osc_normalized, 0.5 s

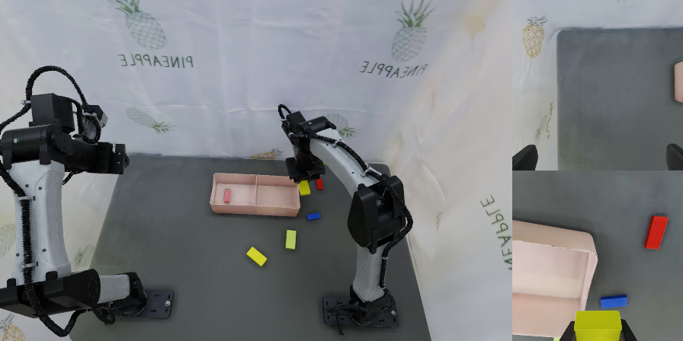R 352 -153 119, 4 -6 -100, 18 -98 7, 28. L 275 353 307, 46 -1 -89, -1 -100 1, 93. Camera -117 -14 926, 52 1 -85, 4 -100 2

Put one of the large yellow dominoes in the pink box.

[0.040, 0.255, -0.269, 0.023, -0.074, -0.179, 1.00, 0.000, 0.000, 0.000, 0.000, 0.000, 0.000, -1.00]
